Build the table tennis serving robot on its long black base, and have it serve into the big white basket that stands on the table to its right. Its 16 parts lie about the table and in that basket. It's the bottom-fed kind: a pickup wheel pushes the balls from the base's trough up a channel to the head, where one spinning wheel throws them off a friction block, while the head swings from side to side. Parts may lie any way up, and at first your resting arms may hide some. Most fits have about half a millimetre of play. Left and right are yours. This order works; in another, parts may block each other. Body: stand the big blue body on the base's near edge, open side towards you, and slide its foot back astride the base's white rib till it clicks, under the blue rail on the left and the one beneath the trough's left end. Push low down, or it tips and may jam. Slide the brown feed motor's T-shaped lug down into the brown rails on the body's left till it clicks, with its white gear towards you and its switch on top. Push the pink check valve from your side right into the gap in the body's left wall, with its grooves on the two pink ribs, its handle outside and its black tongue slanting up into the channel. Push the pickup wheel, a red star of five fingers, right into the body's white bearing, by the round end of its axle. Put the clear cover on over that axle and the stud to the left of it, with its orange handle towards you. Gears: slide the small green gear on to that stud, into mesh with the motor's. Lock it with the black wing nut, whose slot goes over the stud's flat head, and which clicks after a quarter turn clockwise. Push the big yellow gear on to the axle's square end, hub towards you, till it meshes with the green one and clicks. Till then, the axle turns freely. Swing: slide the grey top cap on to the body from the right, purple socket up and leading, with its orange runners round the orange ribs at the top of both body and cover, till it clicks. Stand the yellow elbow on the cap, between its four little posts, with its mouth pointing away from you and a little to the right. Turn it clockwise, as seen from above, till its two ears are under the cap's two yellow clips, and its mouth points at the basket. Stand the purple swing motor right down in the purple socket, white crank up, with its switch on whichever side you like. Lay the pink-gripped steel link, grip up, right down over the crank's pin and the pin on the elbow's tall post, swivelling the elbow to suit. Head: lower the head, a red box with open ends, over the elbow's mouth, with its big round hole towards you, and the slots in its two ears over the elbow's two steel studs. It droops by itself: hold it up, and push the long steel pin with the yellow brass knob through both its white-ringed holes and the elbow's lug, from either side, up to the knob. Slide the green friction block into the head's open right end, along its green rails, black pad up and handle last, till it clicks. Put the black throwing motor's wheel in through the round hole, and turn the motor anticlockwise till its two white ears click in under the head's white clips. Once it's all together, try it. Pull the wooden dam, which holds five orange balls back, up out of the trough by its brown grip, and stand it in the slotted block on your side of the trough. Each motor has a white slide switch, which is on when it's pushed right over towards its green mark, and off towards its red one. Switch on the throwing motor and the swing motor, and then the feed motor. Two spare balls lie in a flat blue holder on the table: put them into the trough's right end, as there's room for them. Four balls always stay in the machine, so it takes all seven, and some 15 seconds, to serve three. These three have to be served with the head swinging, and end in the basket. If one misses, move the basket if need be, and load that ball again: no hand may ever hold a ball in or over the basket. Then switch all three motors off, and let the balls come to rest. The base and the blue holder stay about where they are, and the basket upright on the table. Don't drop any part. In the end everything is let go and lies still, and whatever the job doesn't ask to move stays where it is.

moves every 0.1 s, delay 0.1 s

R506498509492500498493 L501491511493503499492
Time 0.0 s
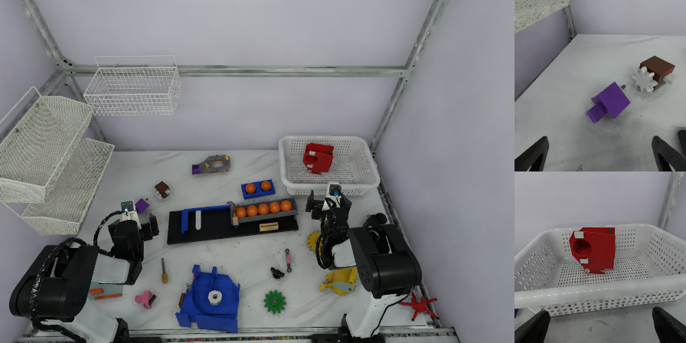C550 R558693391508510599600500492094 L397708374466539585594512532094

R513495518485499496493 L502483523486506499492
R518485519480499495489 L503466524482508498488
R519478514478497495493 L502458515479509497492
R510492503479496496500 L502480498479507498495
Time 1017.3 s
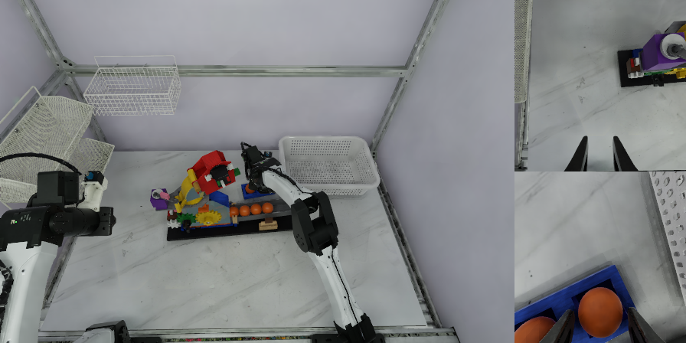C550 R508718416512586550598497483049 L406661341498587550600501502021

R500499504
R500499504
R500499504
R500499504
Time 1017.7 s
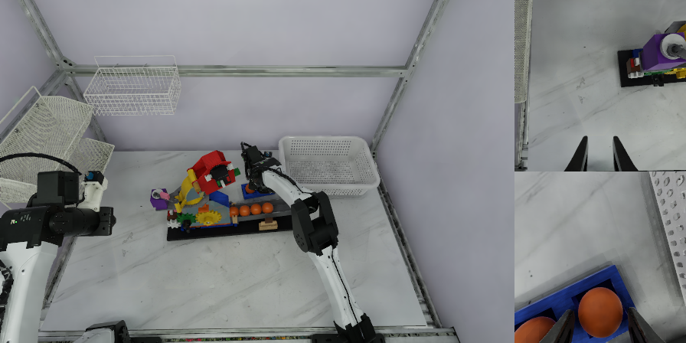C550 R508718416512586550598497483049 L406661341498587550600501502021

R500500503
R500500502
hold
R499500501500500500495
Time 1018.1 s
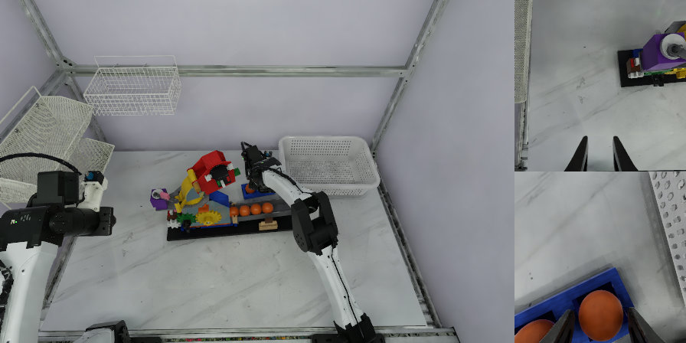C550 R508718417511585551598497483049 L406661341498587550600501502021

R499500501500499500495
R500500501500500500494
R500500500500500500494
R500499500500500500494
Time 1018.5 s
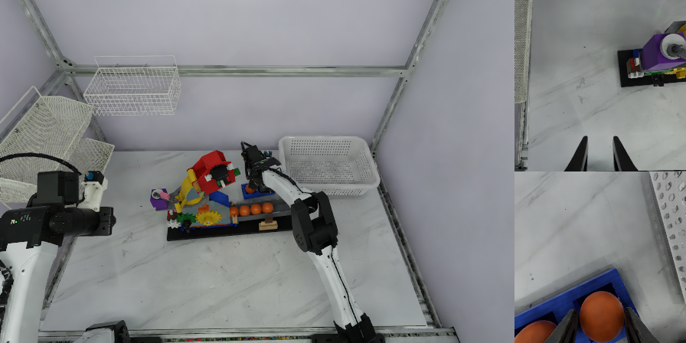C550 R508718417511585551599497483041 L406661341498587550600501502021

R500499500499500500494
R500500500499500500494
R500500499499500500495
R501500498499500500495
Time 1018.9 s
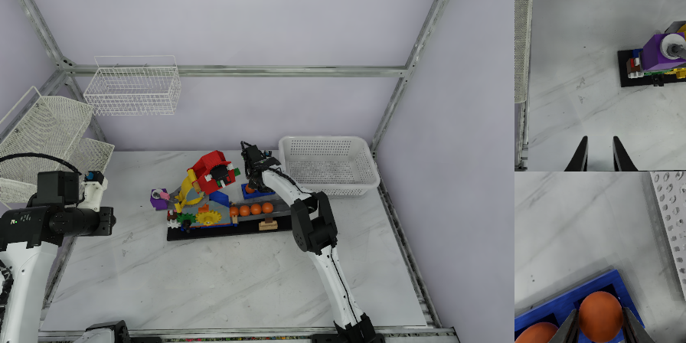C550 R507718418511585551599497483039 L406661341498587550600501502021

R501500498499500500507
R501500498
R501500498
R501500498
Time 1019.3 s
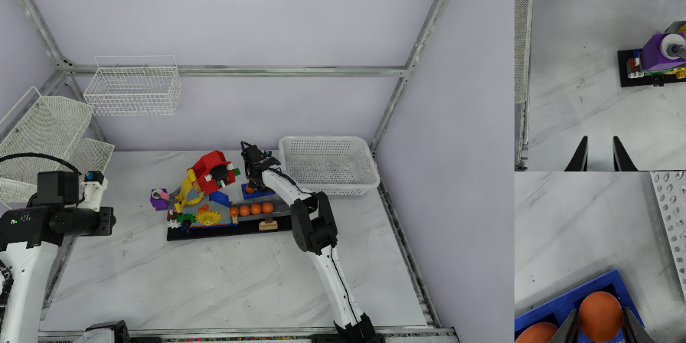C550 R507718418511585551599497483039 L406661341498587550600501502021

R501500498
R501500498
R501500498
R501500498
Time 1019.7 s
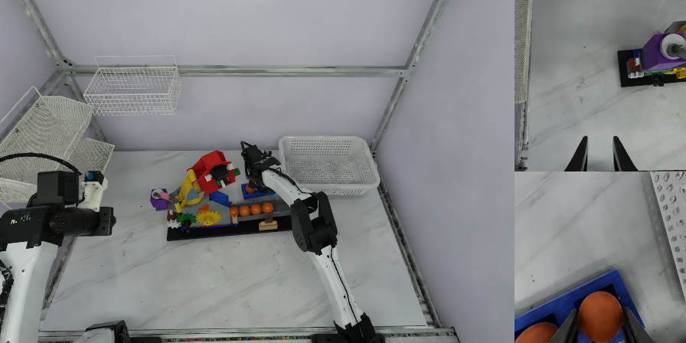C550 R507718418511585551599497483039 L406661341498587550600501502021

R501500498
R501500498
R501500498
R501500498
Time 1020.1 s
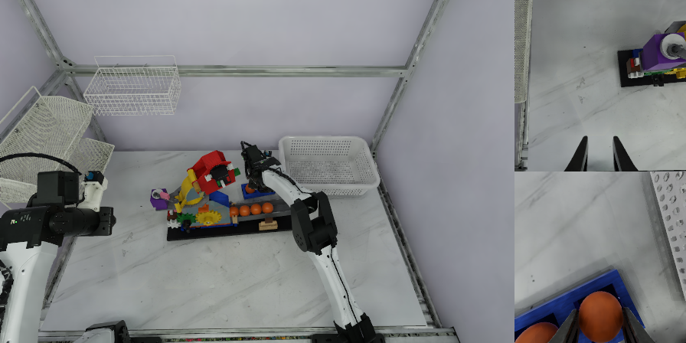C550 R507718418511585551599497483039 L406661341498587550600501502021

R500500498
R501500498
R501500498
R500500498
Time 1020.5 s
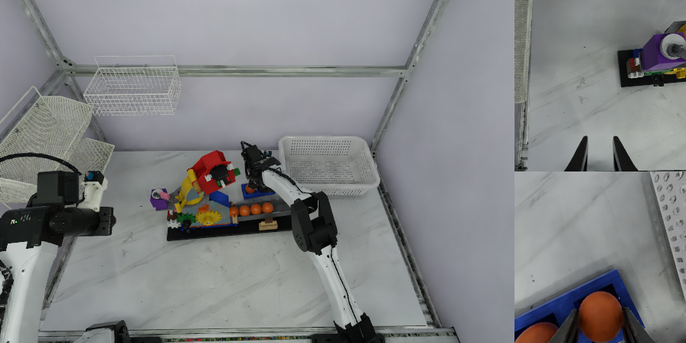C550 R507718418511585551599497483039 L406661341498587550600501502021

R500500498
R500500498
R501500498
R501500498
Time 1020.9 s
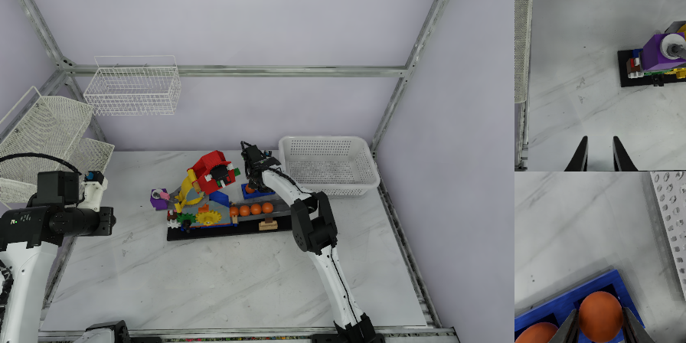C550 R507718418511585551599497483039 L406661341498587550600501502021

R501500498
R501500498
R501499498
R501500498
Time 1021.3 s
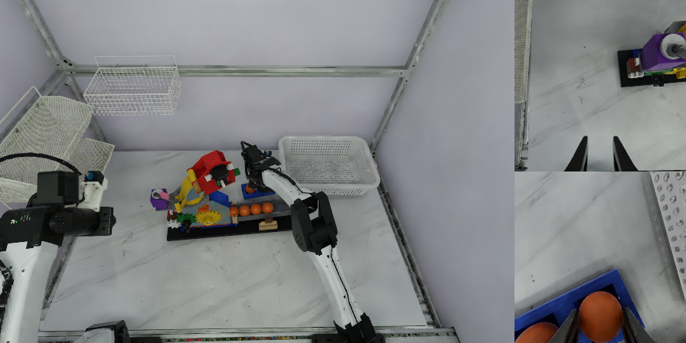C550 R507718418511585551599497483039 L406661341498587550600501502021

hold
R500500498
hold
R501500498
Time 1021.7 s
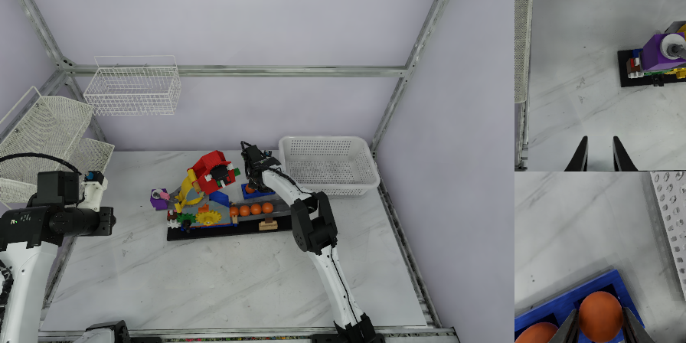C550 R507718418511585551599497483039 L406661341498587550600501502021

hold
R501500498
hold
R501500498
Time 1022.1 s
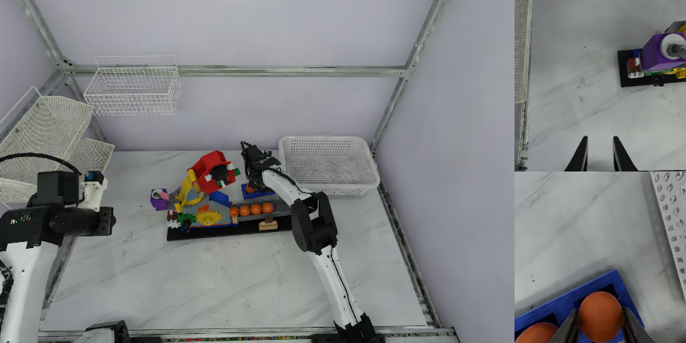C550 R507718418511585551599497483039 L406661341498587550600501502021

hold
hold
hold
hold
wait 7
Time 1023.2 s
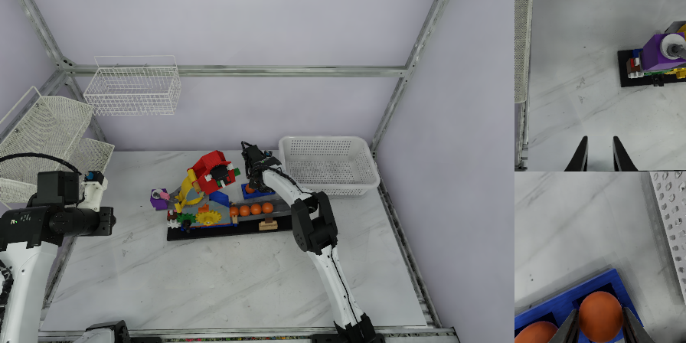C550 R508718417511586551599497483039 L406661341498587550600501502021

hold
hold
hold
hold
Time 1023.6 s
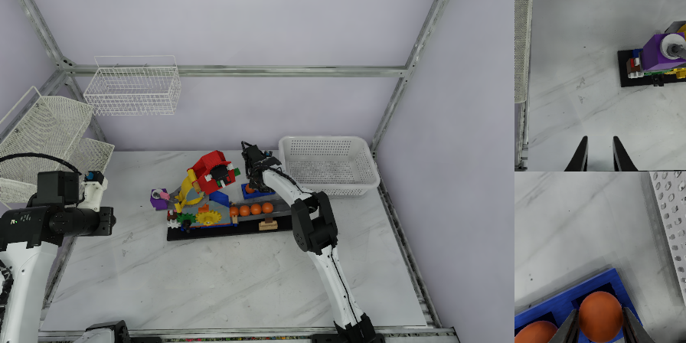C550 R508718417511586551599497483039 L406661341498587550600501502021

hold
hold
hold
hold
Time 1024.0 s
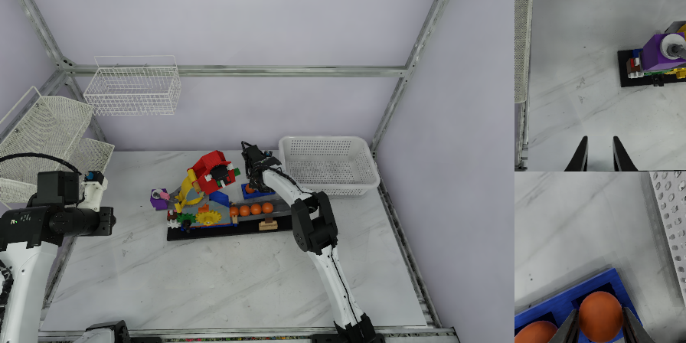C550 R508718417511586551599497483039 L406661341498587550600501502021

hold
hold
R497486494
R495473488499499499500
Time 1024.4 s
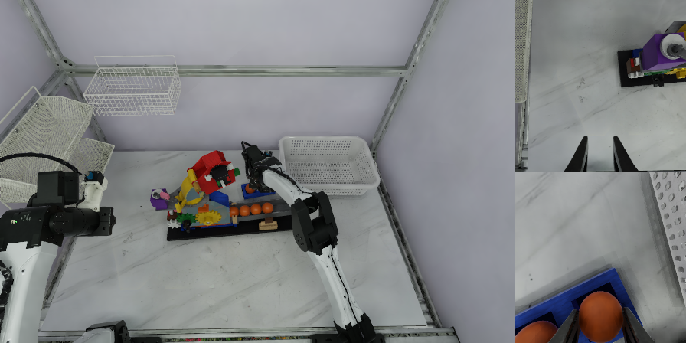C550 R508718417511586550598497483039 L406661341498587550600501502021

R496454483499498500500
R495436484501497501500
R497420483502494504500
R494429493505495505500
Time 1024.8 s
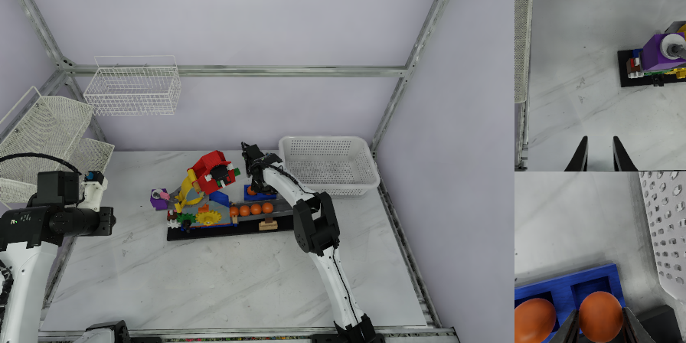C550 R510710409515590542598491485039 L406661341498587550600501502021

R500431487502492506500
R504447481499490506500
R509457473495487506500
R510462472495487506500
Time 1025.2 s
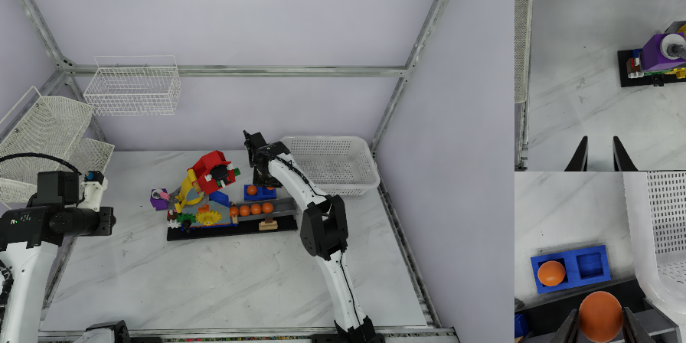C550 R512697402510592539599493492039 L406661341498587550600501502021

R510478473496487507500
R507496473497487507500
R504507475497487507500
R496501493502490508500
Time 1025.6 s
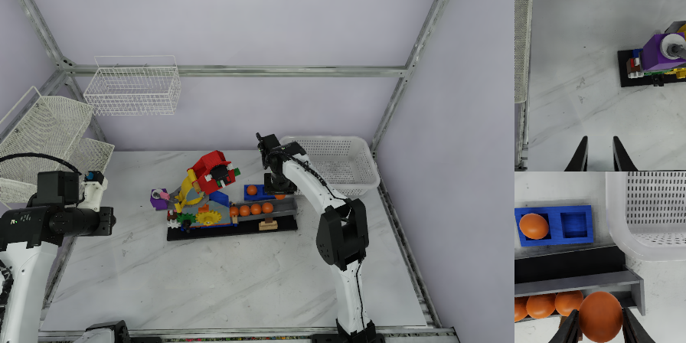C550 R520696385504597524600494505039 L406661341498587550600501502021

R491500508507492509500
R489501515509495508500
R490503514509496507500
R489501516510497506500
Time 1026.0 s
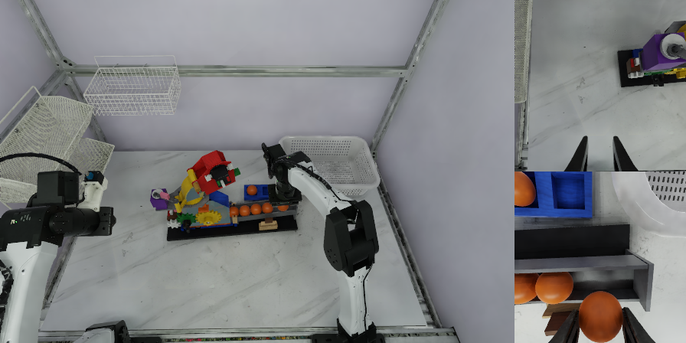C550 R521702382501598520599497510039 L406661341498587550600501502021

R490497517510497506500
R491497517509498506500
R491500517508498505500
R491503517507499504500
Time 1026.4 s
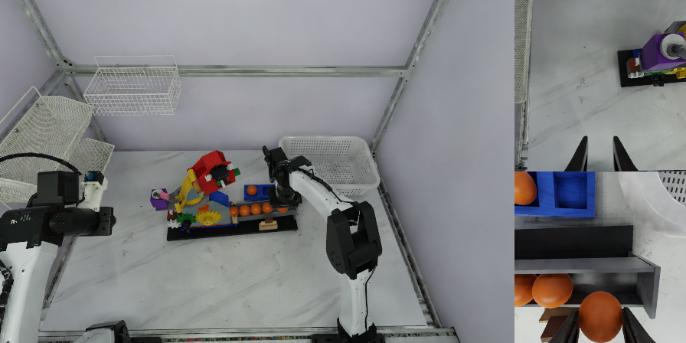C550 R520702382499597524599499511039 L406661341498587550600501502021

R492505515506499504500
R492507513505499503500
R493507511504499503500
R494505509503499502500
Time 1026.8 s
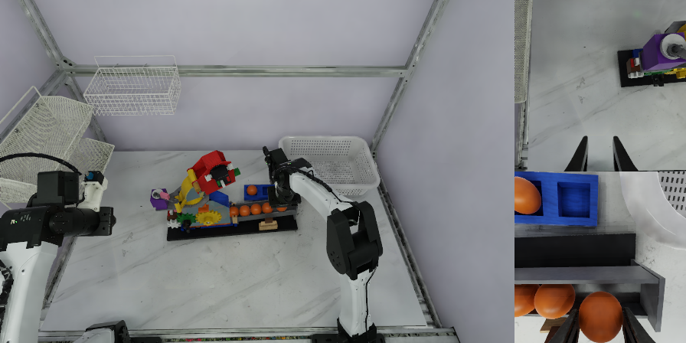C550 R519703384497596527599500511039 L406661341498587550600501502021

R495504507502499502500
R495503506
R495503506
R495502506
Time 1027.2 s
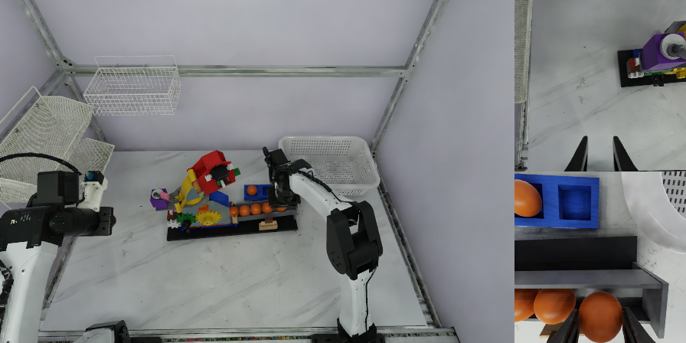C550 R519704385497596528599500511039 L406661341498587550600501502021

R495502506
R495502505
R495502506
R495502506
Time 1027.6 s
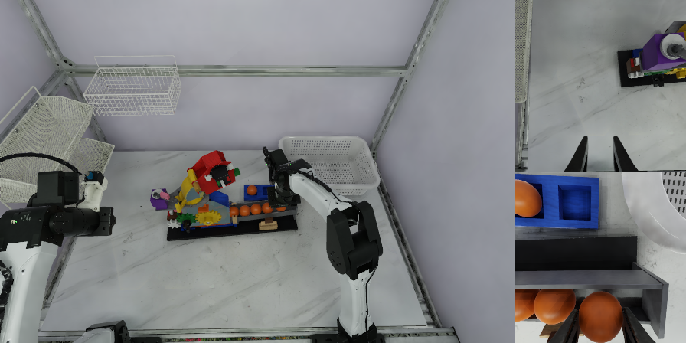C550 R519704385497596528599500511039 L406661341498587550600501502021

R495502506
R495502506
R495502506
R495502506
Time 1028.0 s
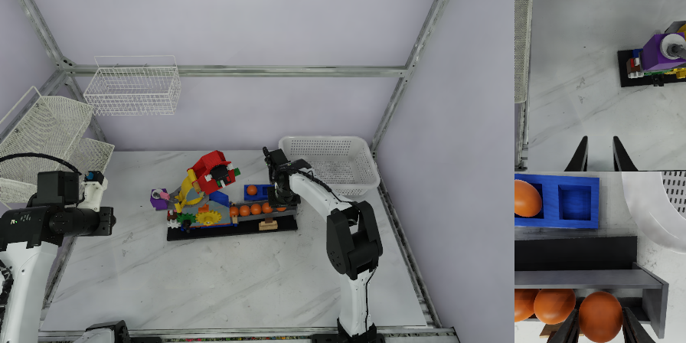C550 R519704385497596528599500511039 L406661341498587550600501502021

R495502505501499502515
R496502505501499502515
R496502506502499501510
R498501506
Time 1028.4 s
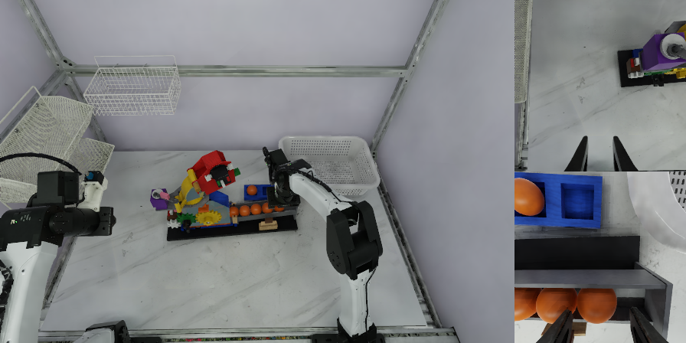C550 R519704385496596527599501512053 L406661341498587550600501502021

R498501506
R498501506
R498492506
R498484506
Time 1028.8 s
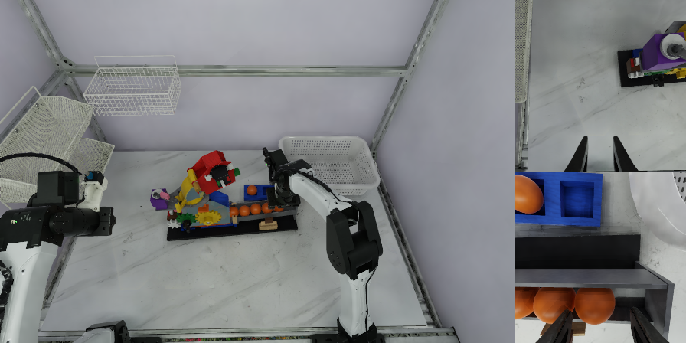C550 R519704384496596527599501512053 L406661341498587550600501502021

R498474504
R497463504504500501500
R497454502504500502500
R498448498504500502500
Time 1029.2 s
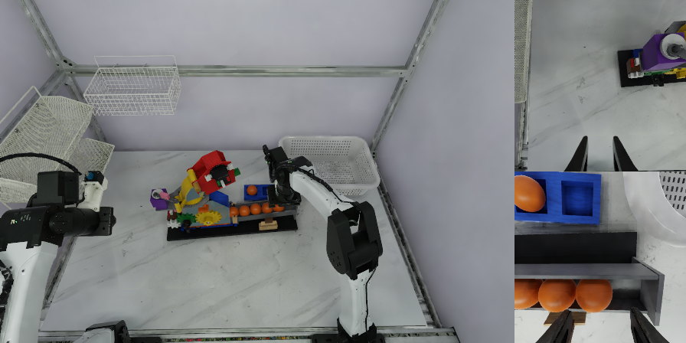C550 R519701384496597526599501512053 L406661341498587550600501502021

R499458498504501502500
R499468499504501501500
R500477500504501501500
R498480503505501502500
